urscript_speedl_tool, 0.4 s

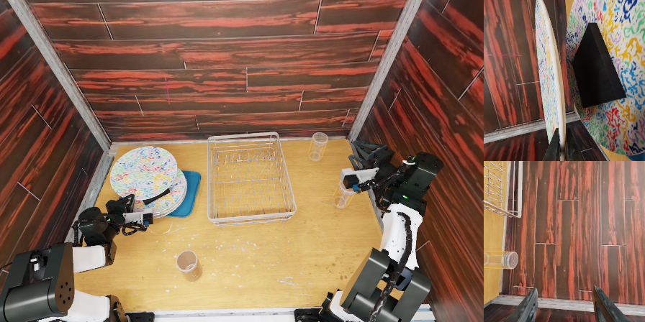R 318 563 498, -51 8 85, -5 -100 7, 56. L -405 770 476, 16 24 96, -11 97 -23, 5. Camera 898, -2 77 64, 100 2 0

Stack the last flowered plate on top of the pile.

speedl(in_tool([0.000, 0.000, 0.000, 0.00, 0.00, 0.00]), a=5) # right
rq_move(99) # right
speedl(in_tool([0.008, 0.057, -0.005, -0.17, 0.01, -0.10]), a=5) # left
rq_move(255) # left
